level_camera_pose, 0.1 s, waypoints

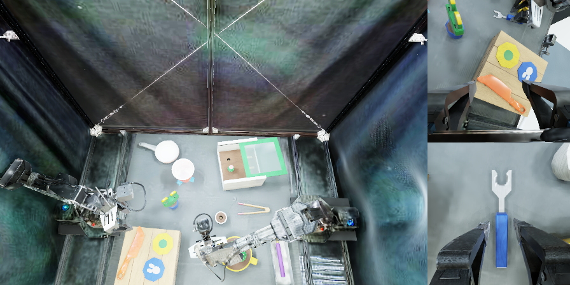R -11 1190 100, -10 94 33, 96 1 28, 27. L -288 965 155, 49 85 -18, 33 -37 -87, 65. Camera 1220, 2 90 43, 100 -2 0
R497798275490594533596501528027 L428741289549585482533463413065

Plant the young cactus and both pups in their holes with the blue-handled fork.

R497801275490593534596500528028 L428741289549585483534463413066
